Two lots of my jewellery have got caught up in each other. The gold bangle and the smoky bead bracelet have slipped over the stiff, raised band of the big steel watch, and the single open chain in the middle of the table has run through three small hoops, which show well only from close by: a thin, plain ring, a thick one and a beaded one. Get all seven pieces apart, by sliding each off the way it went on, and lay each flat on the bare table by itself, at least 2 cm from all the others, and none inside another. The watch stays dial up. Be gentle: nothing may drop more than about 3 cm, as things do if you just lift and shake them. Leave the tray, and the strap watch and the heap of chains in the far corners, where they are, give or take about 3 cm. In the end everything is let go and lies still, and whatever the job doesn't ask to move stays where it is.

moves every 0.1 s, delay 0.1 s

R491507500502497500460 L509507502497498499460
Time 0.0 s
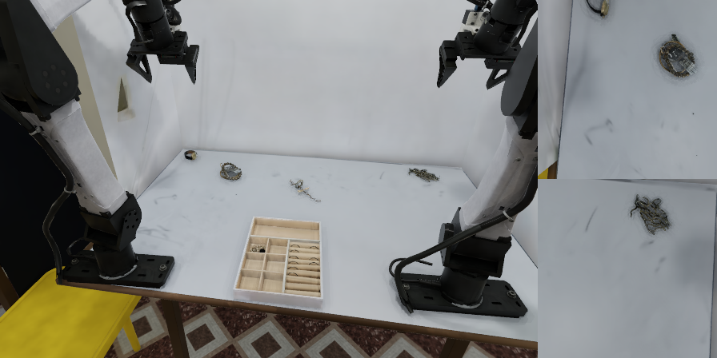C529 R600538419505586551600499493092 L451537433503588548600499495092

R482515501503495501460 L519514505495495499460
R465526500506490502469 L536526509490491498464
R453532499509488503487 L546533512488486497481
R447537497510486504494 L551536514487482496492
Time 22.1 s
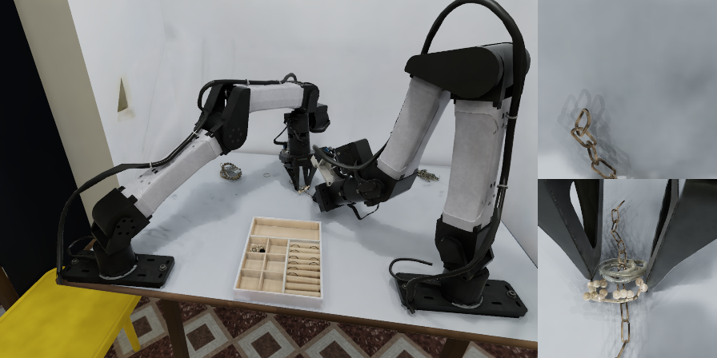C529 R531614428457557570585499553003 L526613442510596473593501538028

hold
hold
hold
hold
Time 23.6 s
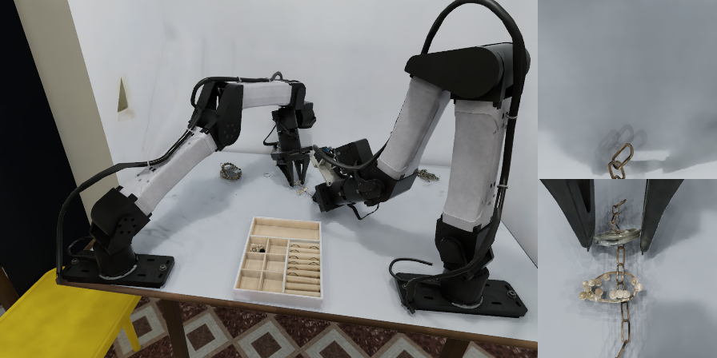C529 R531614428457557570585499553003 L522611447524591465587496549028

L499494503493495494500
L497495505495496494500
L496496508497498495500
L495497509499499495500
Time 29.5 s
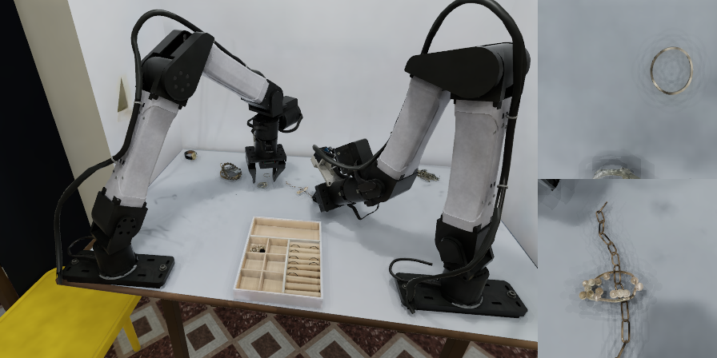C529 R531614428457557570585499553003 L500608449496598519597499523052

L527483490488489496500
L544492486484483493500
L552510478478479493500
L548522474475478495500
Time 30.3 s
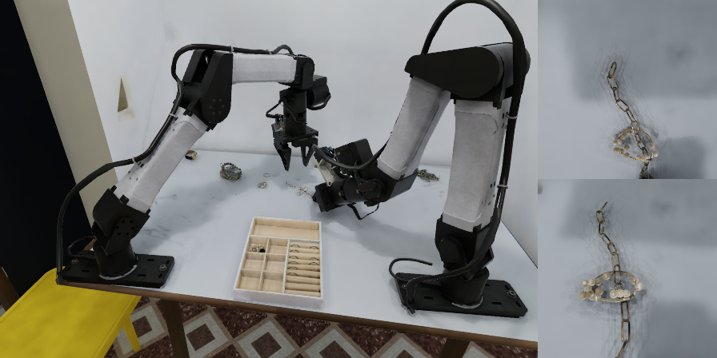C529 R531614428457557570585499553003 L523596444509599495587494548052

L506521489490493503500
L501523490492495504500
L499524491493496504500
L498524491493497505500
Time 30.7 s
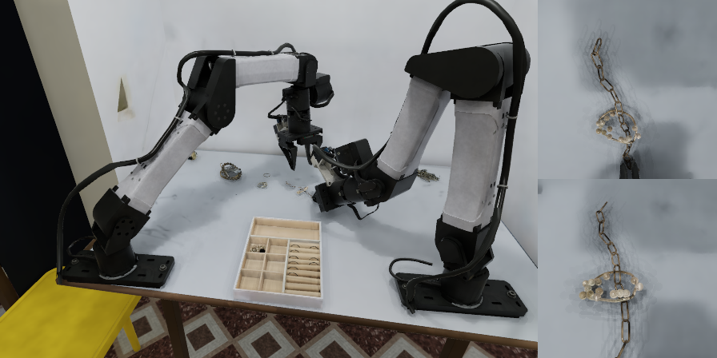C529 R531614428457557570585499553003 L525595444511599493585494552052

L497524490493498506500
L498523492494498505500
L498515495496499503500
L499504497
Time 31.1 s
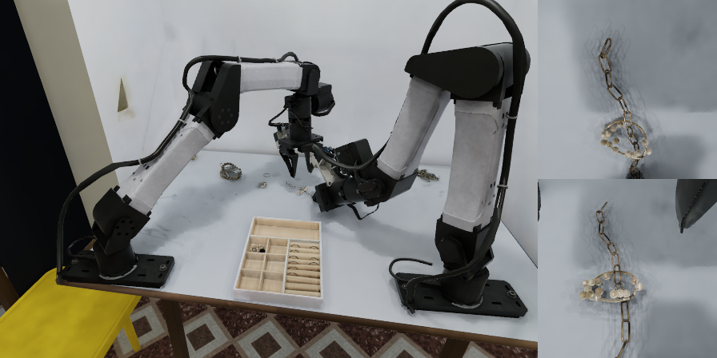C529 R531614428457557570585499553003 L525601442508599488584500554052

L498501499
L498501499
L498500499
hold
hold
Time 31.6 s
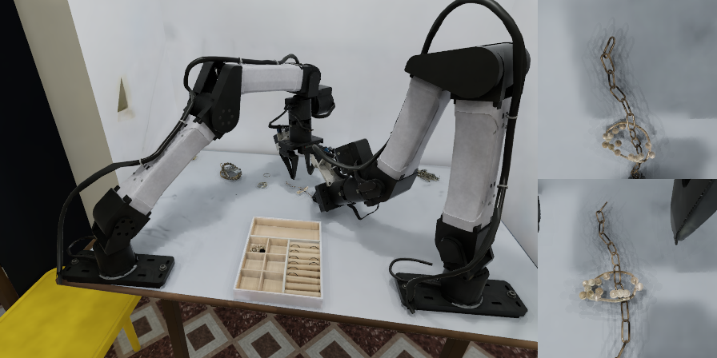C529 R531614428457557570585499553003 L525602441508599487584500554052

hold
L500508499500498500500
L501515498500496500500
L502514498501496499500
L505506499502496498500
L506500500503497497500
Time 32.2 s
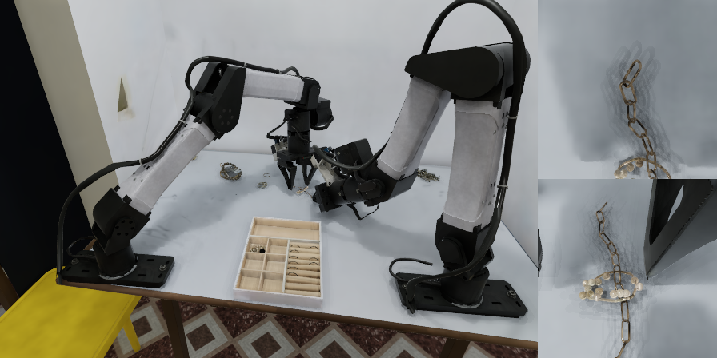C529 R531614428457557570585499553003 L523611439504599484582506556052

L507496502503498496500
L506493502503499496500
L506492503503499496500
L506495502503499496500
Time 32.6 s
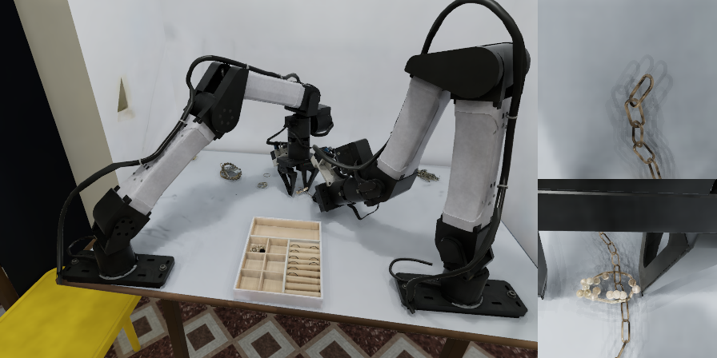C529 R531614428457557570585499553003 L523613439505599484581505558052

L506498502503500497500
L505499502503500498500
L505498502502500498500
L504498501
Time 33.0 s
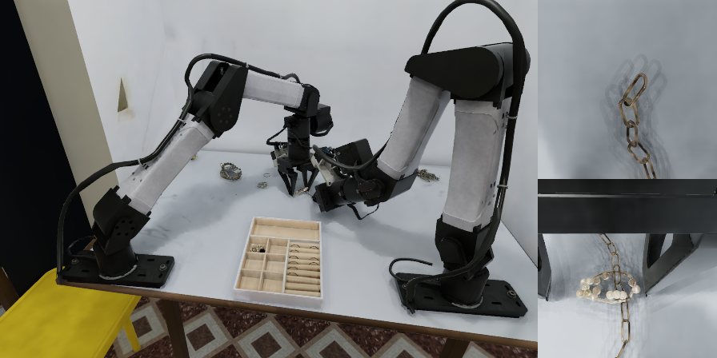C529 R531614428457557570585499553003 L524613439506599485581504558052

L504498501
L504498501
L504498501
L503498501
L502498501
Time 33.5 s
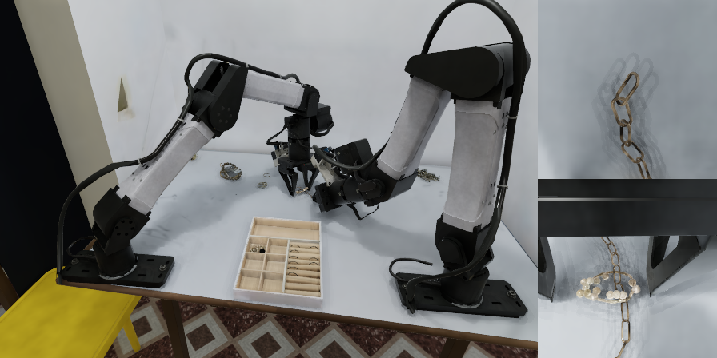C529 R531614428457557570585499553003 L524613440507599486581502558052

L501498500
L501498500
L501498500
L501498500
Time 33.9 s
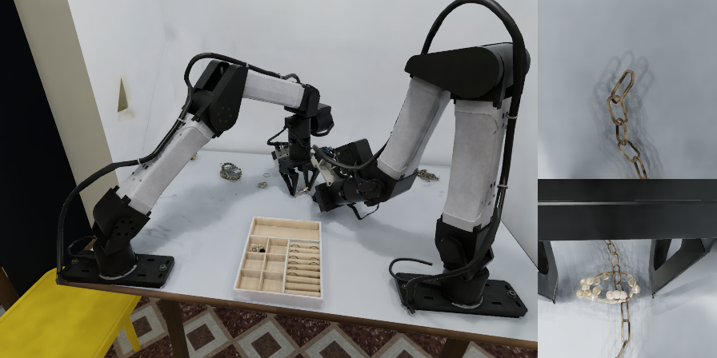C529 R531614428457557570585499553003 L525613440507599486581502558052

L501498500
L501498500
hold
L500498501
L499498502
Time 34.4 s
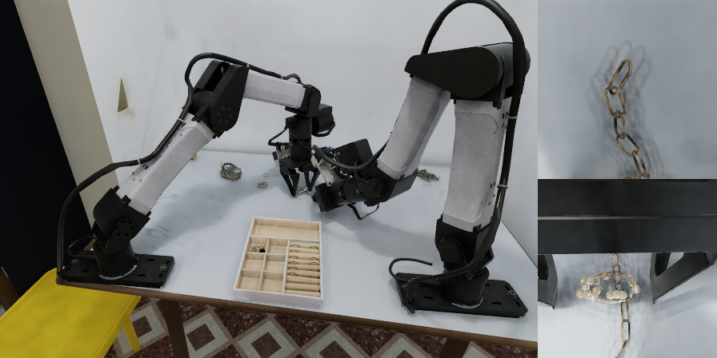C529 R531614428457557570585499553003 L525613439507599486582502558052

L499498503
L499498503501499500495
L499498502501500500495
L499498502501500500492
L499498502500500499492
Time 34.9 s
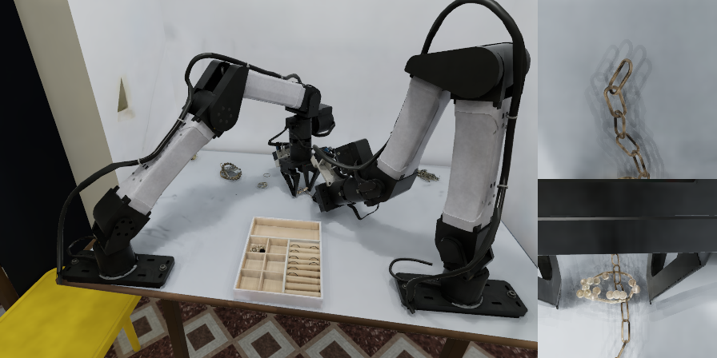C529 R531614428457557570585499553003 L525613439507599486582502558045

L500498502500500499492
L500498501500500500492
L501498500501500500492
L501498501501500499492
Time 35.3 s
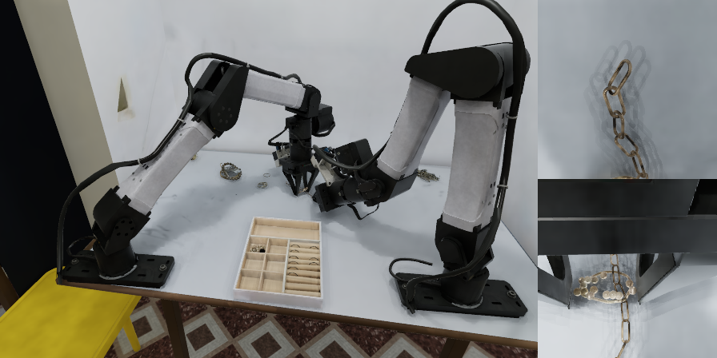C529 R531614428457557570585499553003 L525613439507599486582502558034

L500499501500500500494
L500499500500500500495
L501499500500500500495
L501499501500500499506
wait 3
L500496500494500495500
L500492499487500491500
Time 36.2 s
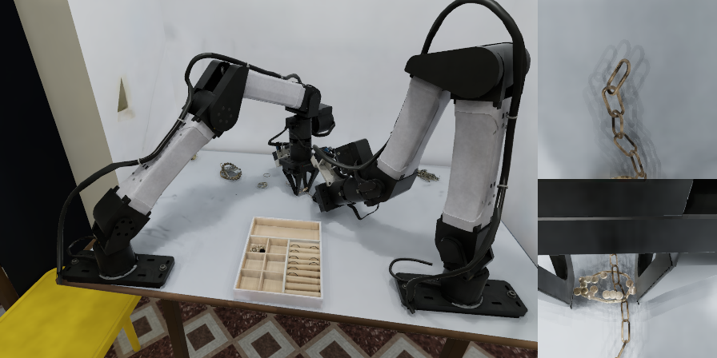C529 R531614428457557570585499553003 L526613439508599486581502558033

L501490501481500486500
L503491502479501483500
L503501502479502485500
L502511499479503487500
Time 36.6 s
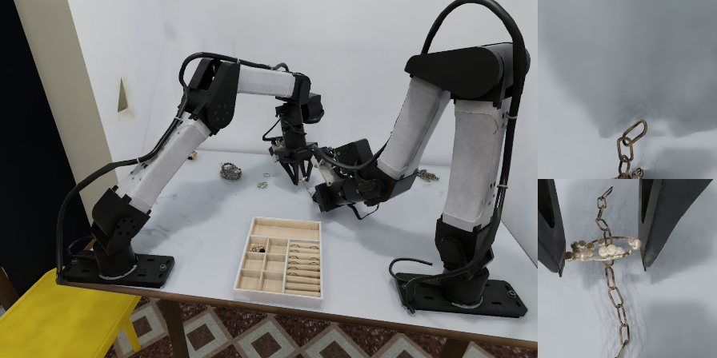C529 R531614428457557570585499553003 L525605441523593471580499560033

L500517502485503492500
L498516506490502495500
L495514509494502497500
L492514511496502498500
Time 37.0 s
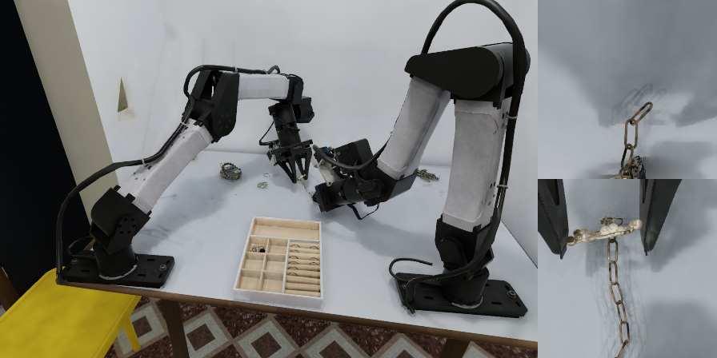C529 R531614428457557570585499553003 L524605443529588461581500559033

L488516511496501499500
L486518511496501500500
L486519511497501500500
L488519511497501500500
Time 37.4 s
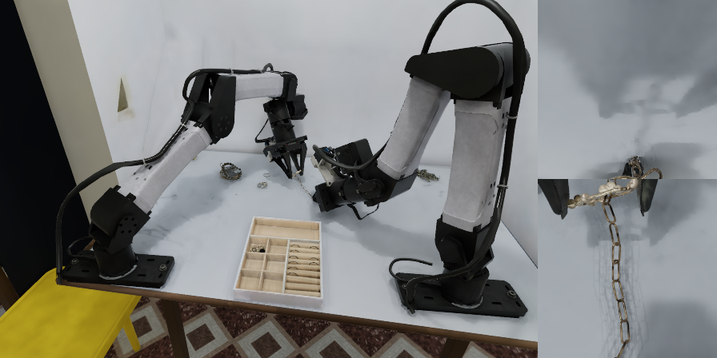C529 R531614428457557570585499553003 L520604447530587462581498559033

L489519512498502499500
L489519513499502499500
L488519514499501498500
L488518515500501498500
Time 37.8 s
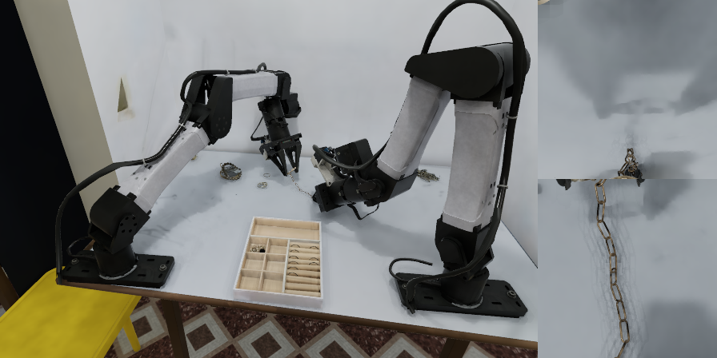C529 R531614428457557570585499553003 L517604451532587463581495559033

L487519517502501501500
L486519518505501504500
L484519512509503508500
L481519506513505511500
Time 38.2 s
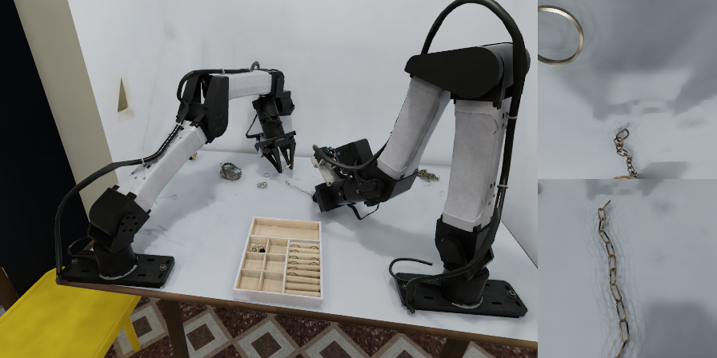C529 R531614428457557570585499553003 L515606456532590469581491558033

L477512485514509514500
L477498472517513513500
L481492462518517512500
L483495458517518513500
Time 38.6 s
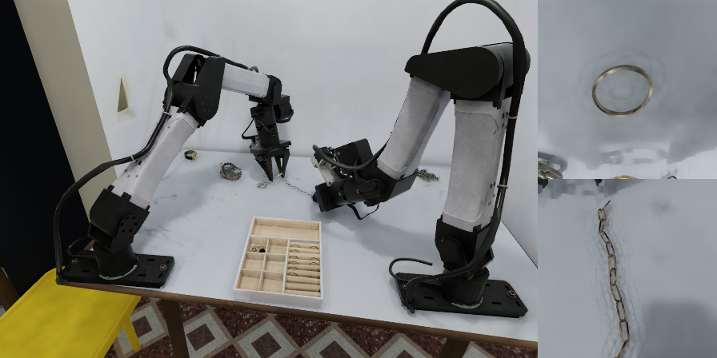C529 R531614428457557570585499553003 L509608449520596481587492549033

L485502472511513511500
L482507474510511511500
L483510475511511510500
L482507476510509510500
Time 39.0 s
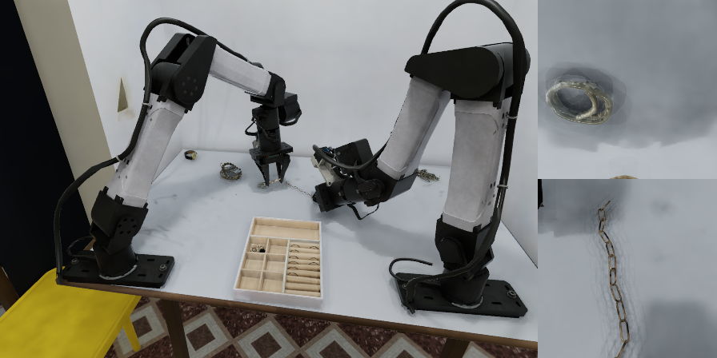C529 R531614428457557570585499553003 L505608438509599491593495537033

L488504478509510508500
L488505482508508507500
L487507484507507508500
L489507486506506507500
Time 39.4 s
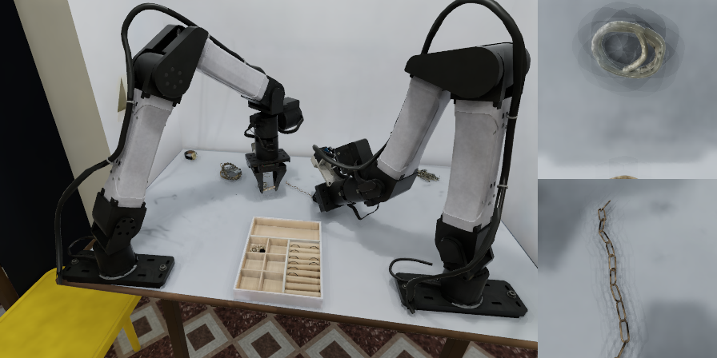C529 R531614428457557570585499553003 L503608431504600499596497529033

L492506489506506506500
L493505493504504505500
L494507496503503504500
L495510498502502503500
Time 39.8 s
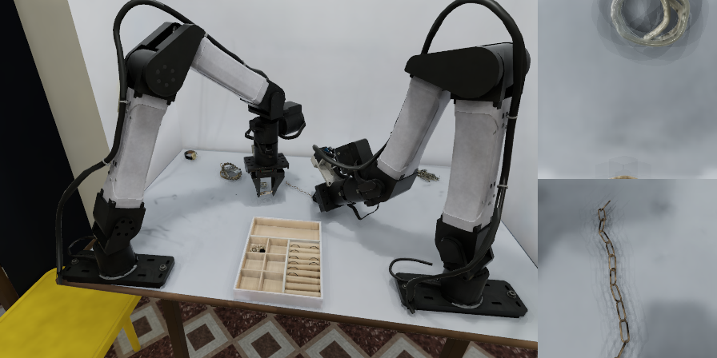C529 R531614428457557570585499553003 L502608428501600503597498526033

L495513497502502503500
L496513497501503503500
L496511496501502503500
L496509497501502503500
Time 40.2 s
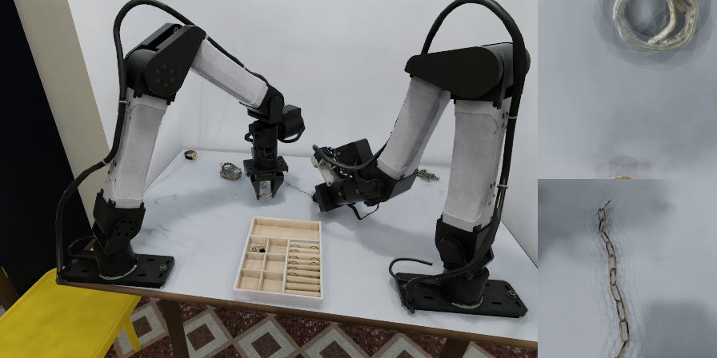C529 R531614428457557570585499553003 L502610428501600504597498526033

L495508497500502503500
L496507498500502503500
L496506498500502503500
L496506498500502503500
L497506498500502503500
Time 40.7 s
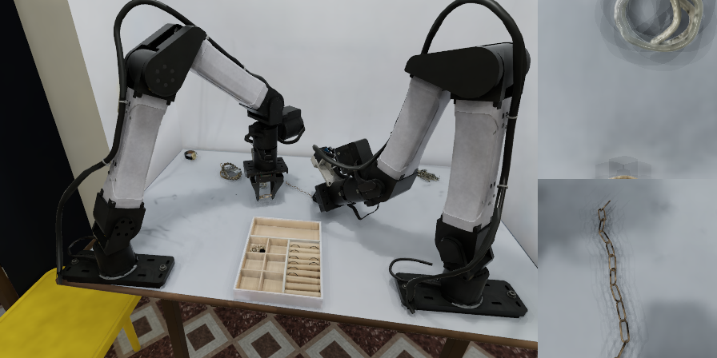C529 R531614428457557570585499553003 L501611427500600504597499525033

L498505498
L499504499
L499504499
L499504499
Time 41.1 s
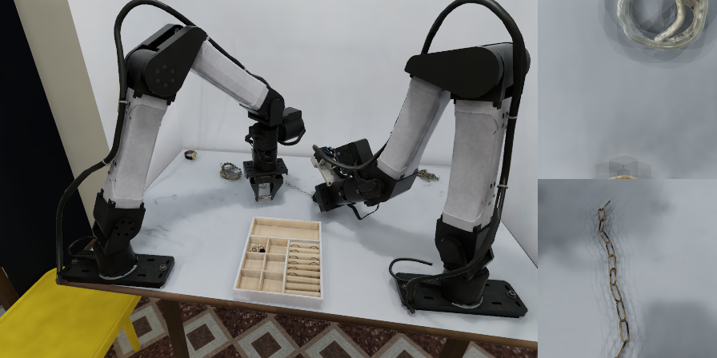C529 R531614428457557570585499553003 L501611427499600505597500524033

L499504499
L499504499
L499504499
L499504499
L499503499
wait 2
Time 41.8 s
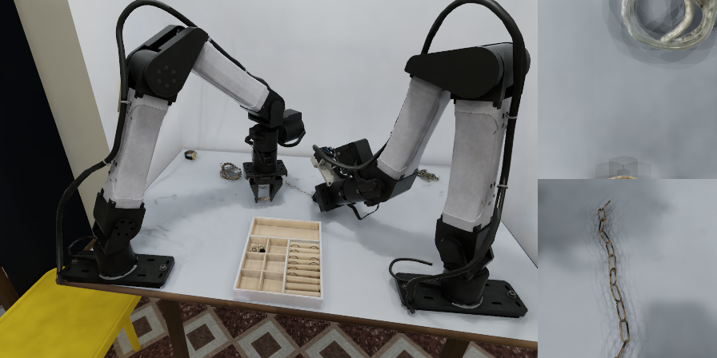C529 R531614428457557570585499553003 L500612427498600504597501524033

hold
R500498500500500500538 L501500500500500500529
R500497500500500500538 L500500500500500500529
R500496501501500500520 L502495501500500500515
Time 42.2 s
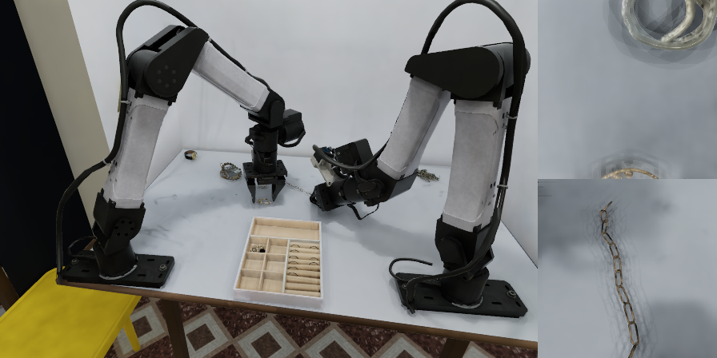C529 R532614428458558570585498552039 L500612427498600504597501524061

R499496501 L503491502
R498492502 L504484503
R497487504 L505477505
R497480505 L502472515502509498500
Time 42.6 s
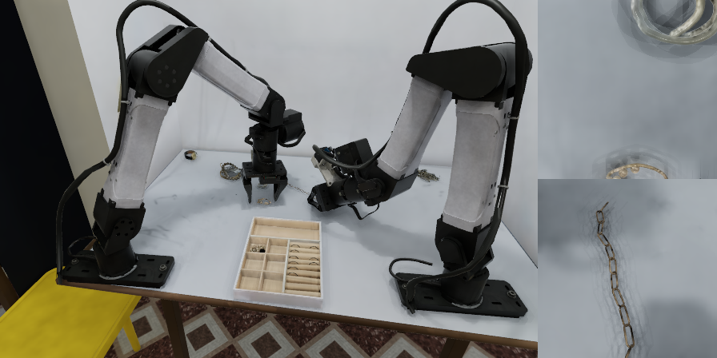C529 R532614428459559569585498552040 L500611426496600503597503524061

R496472507 L497470524501518497500
R502456509499500500500 L491471531501527497500
R508442512497500498500 L486473537501531496500
R511424517497499499500 L484476536500535497500
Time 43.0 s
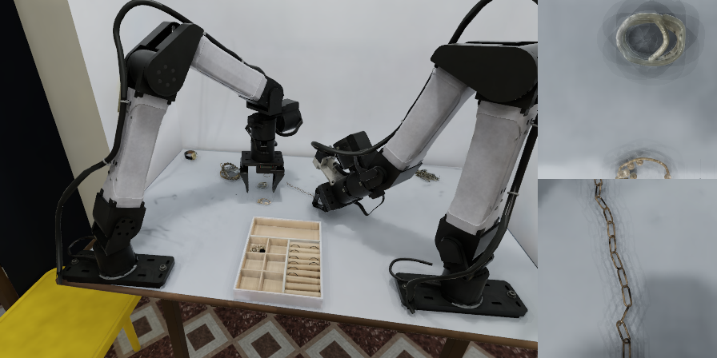C529 R537613422467574558585497552040 L497606433496600503600504503061

R510412525500498501500 L485476534499537497500
R510409526501497501500 L486479535499538497500
R511412523500497500500 L485483535499539497500
R510419521500497501500 L483486535498539498500
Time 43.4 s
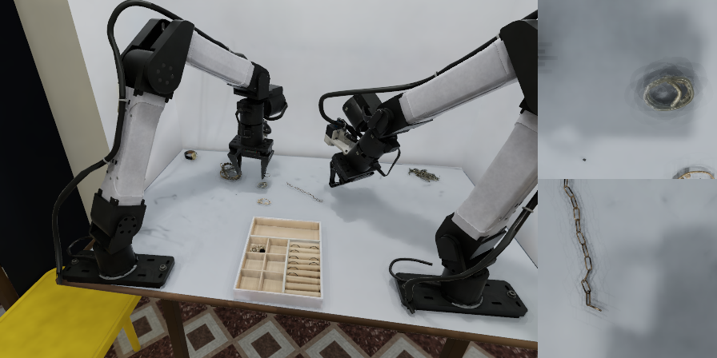C529 R546594422475586544586498551040 L490601442497600502595503469061

R509425521502497501500 L482486535498539498500
R505439520505496502500 L482488537498539497500
R502453519505496502500 L481489538498539497500
R499467516506497503500 L481490539498539497500
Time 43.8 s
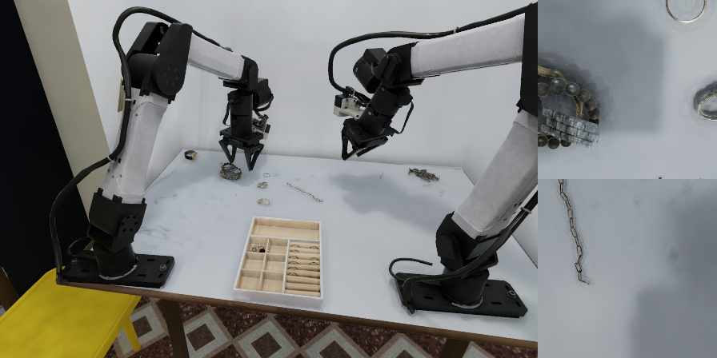C529 R551579424478590537585499552040 L483599452497600499577502437061

R496473516508498504500 L480491539499539497500
R495476514508498504500 L482491535499536496500
R495477514508499504500 L484492531499532496500
R495477514508499504500 L489492525500526496500
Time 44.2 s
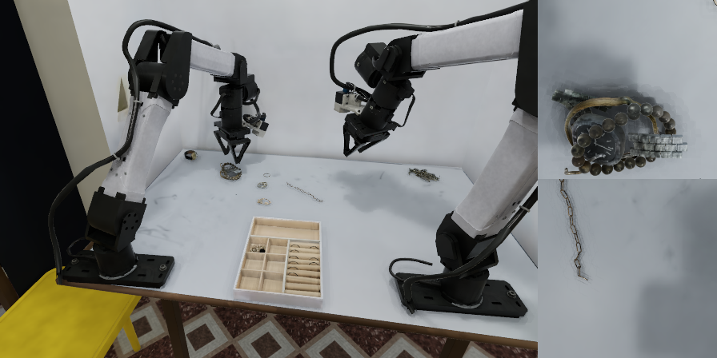C529 R551579424478591536585499553040 L475599462496600497551500414061

R495476514508499504500 L493492519500520496500
R496480512507499504500 L497492511500512496500
R497487508505500503500 L499492508501507496500
R498493504503500501500 L500492505500503496500
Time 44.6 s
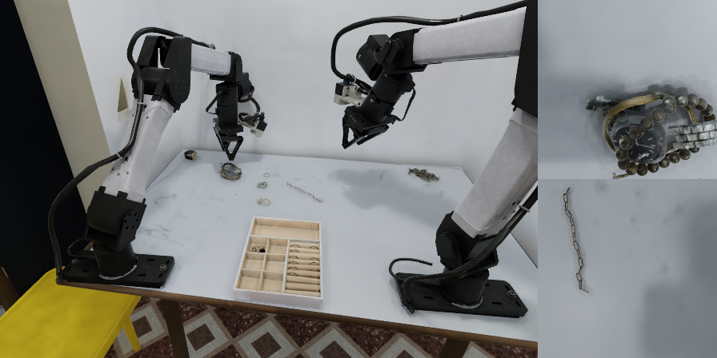C529 R550574427475588541584499554040 L473599465496600497536499407061

R499495501 L500492505500501496500
R500495501 L501492505501499496500
R500496500 L500493505501499496500
R500497500 L500494504500498497500
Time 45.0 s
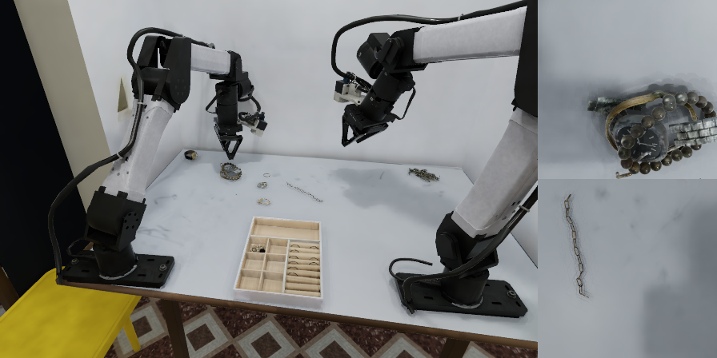C529 R550574428475587541584499554040 L473598466497600497535498406061

R500498500 L501495503
L502497501
hold
L500502499
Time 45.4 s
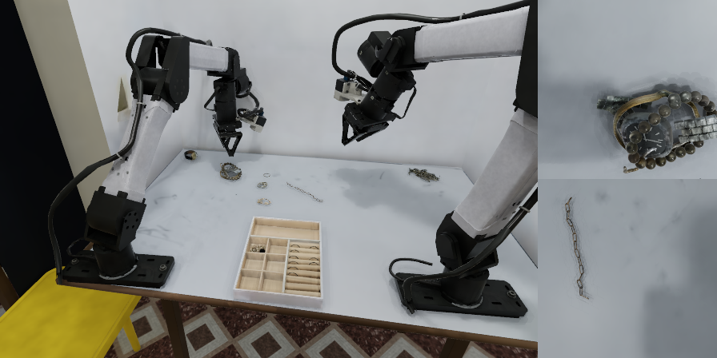C529 R550573428475587542584499554040 L473597467499600498535498407061

L500502499
hold
hold
hold
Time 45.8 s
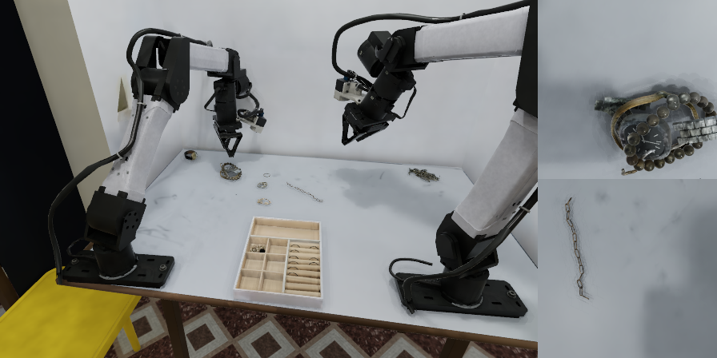C529 R550573428474587542584499554040 L473597467499600497535498407061

hold
L498508499500500500495
L497514498500499500495
L495518495499499501492
L495517495499499501492
L495513497500499500492
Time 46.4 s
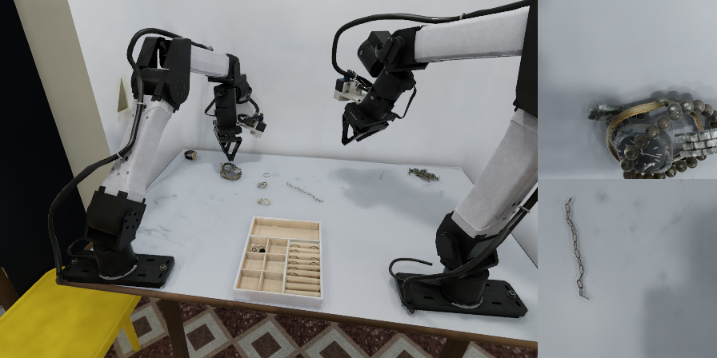C529 R550573428474587542584499554040 L473602466499600496535497407051

L495511497501499500492
L495508497500499500492
L496506497500499500492
L497505499501499500492
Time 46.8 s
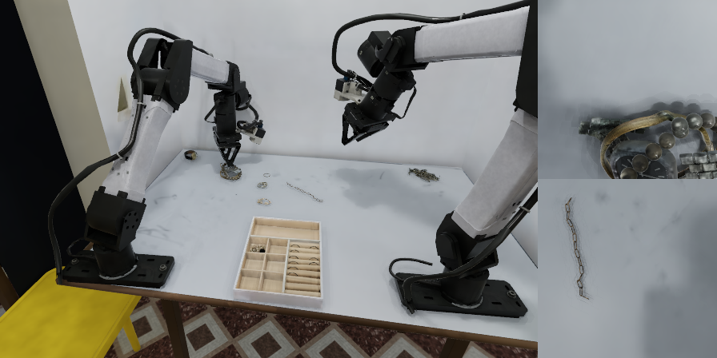C529 R550573428474587542584499554040 L472605466499600496536497407039

L497508498501499500492
L497506498501499500492
L497503497500499500492
L497500498500499500493
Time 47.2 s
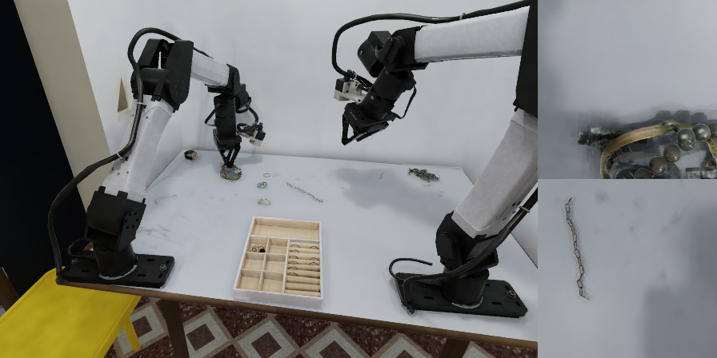C529 R550573428474587542584499554040 L472607466499600496536497407027

L497500498
L497500498
L497500498
L498499499
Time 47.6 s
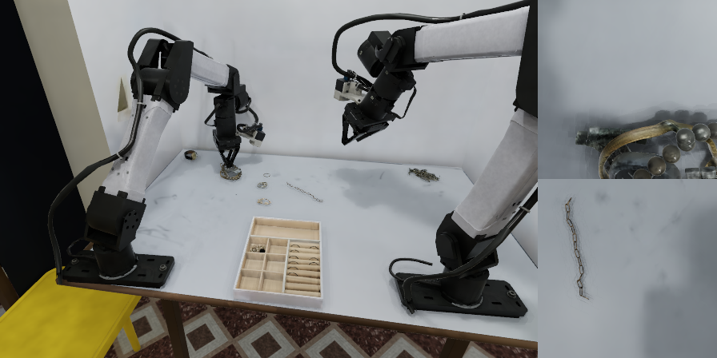C529 R550573428474587542584499554040 L472608465499600496536496407023

L499498499
L499498499
L499498499
L499498499
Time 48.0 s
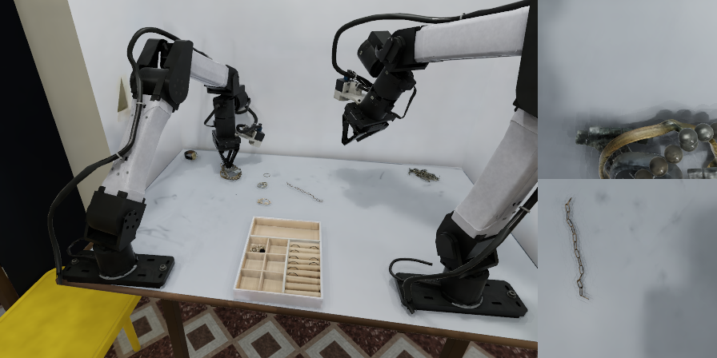C529 R550573428474587542584499554040 L471608466499600496537497407023

L500498499
hold
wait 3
L500498500501500500495
L500498500501500500495
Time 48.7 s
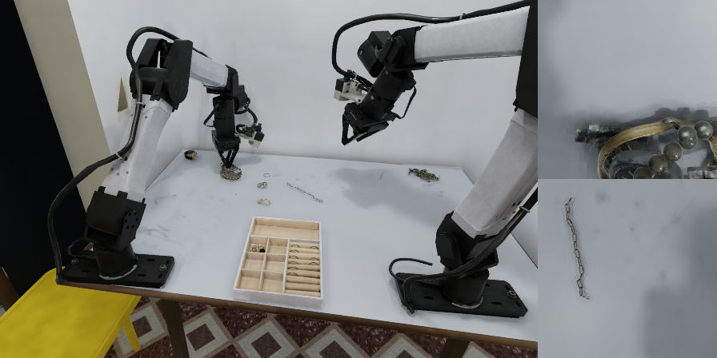C529 R550573428474587542584499554040 L471608465499600496537496407021

L501498501501500500492
L501498502501500500492
L501498503501500500493
L501498503501500500495
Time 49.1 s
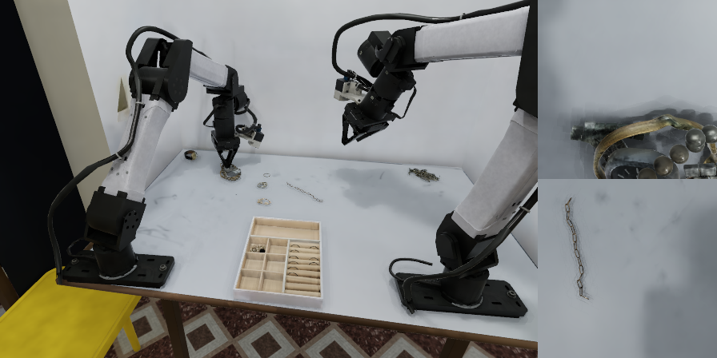C529 R550573428474587542584499554040 L471608465499600496537496407012

L501498503501500500495
L501498502501500500495
L501498503501500500495
L501498502501500500506
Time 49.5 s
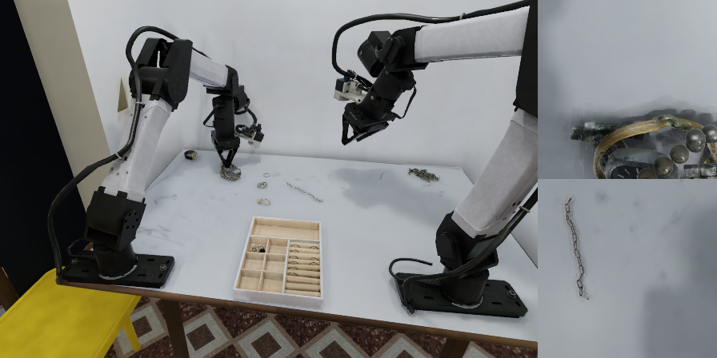C529 R550573428474587542584499554040 L471608465499600496537496407011

L501498502
L501498502
L501498502
L501498502
L500499502
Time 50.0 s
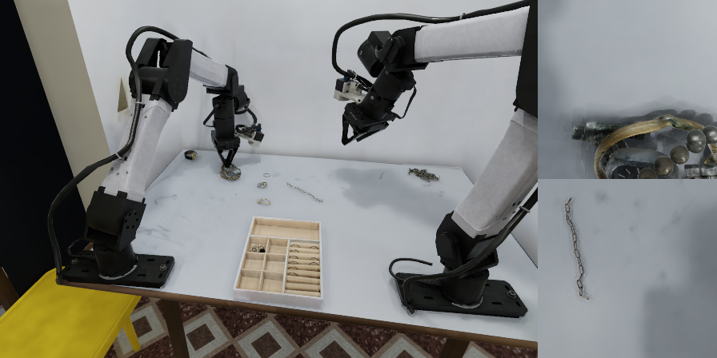C529 R550573428474587542584499554040 L471608465499600496537497407011

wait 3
L501496501501500500500
L502492502502500501500
L502489500509500504500
L501486496516500506500
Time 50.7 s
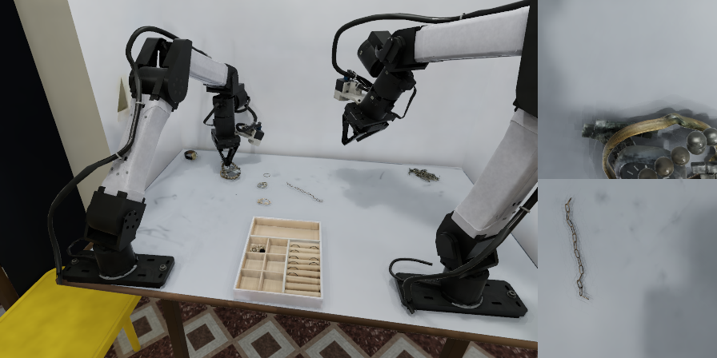C529 R550573428474587542584499554040 L471606467498600500538501407011

L502487487516500507500
L501491479512500508500
L500499477506499507500
L498504476503499507500
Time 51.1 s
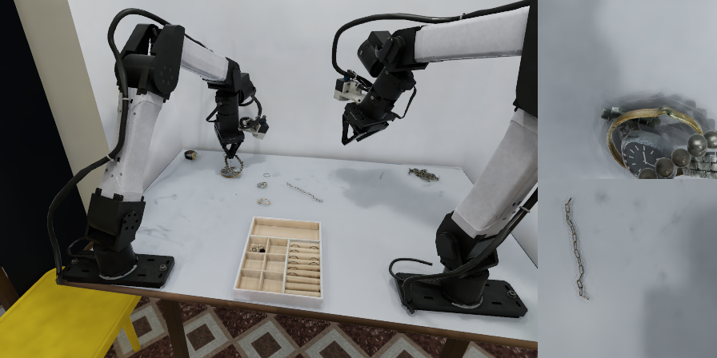C529 R550573428474587542584499554040 L474601465494598519536520409011

L501504475499499505500
L503503474497499503500
L506504471493499500500
L506507466490499499500
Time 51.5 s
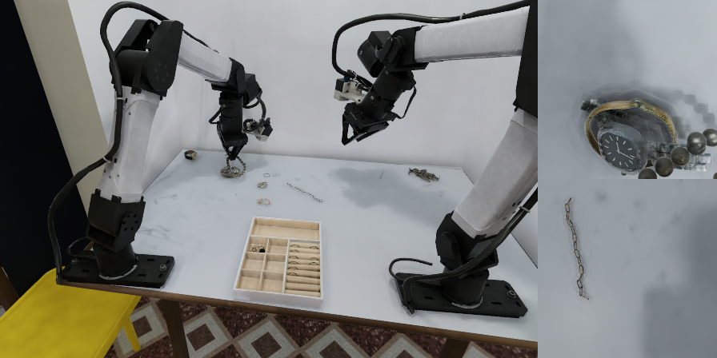C529 R550573428474587542584499554040 L477599460492597521536522409011

L505511462485497497500
L504514458481495494500
L491514462482489491500
L478514465483483490500
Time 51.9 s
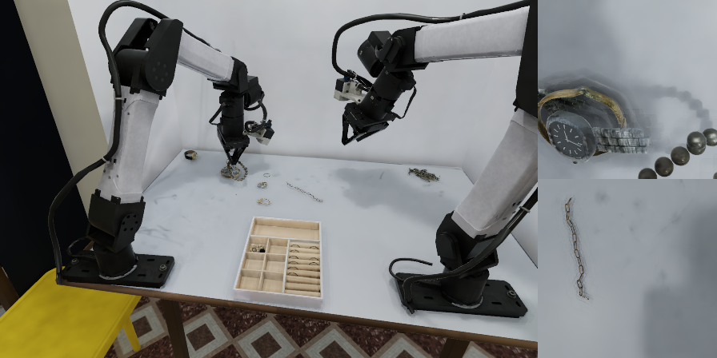C529 R550573428474587542584499554040 L478601451496600508540509409011

L467511468484479490500
L461509472485476490500
L462510473486476490500
L463512474486477490500
